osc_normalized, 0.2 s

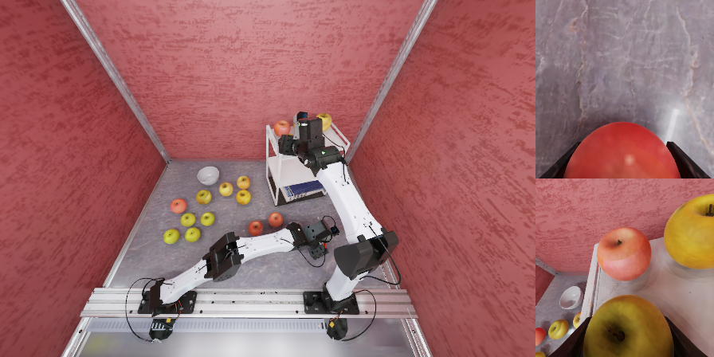R 486 -143 375, 84 29 -45, 19 -95 -26, 63. L 212 -297 27, 18 -54 -82, -95 -32 0, 72. Camera -52 -62 799, 64 -1 -77, 0 -100 1

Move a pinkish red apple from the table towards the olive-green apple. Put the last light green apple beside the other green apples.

[-0.082, -0.024, 0.122, -0.001, 0.006, 0.001, 0.52, -0.008, 0.027, 0.207, 0.023, -0.011, 0.000, 0.30]
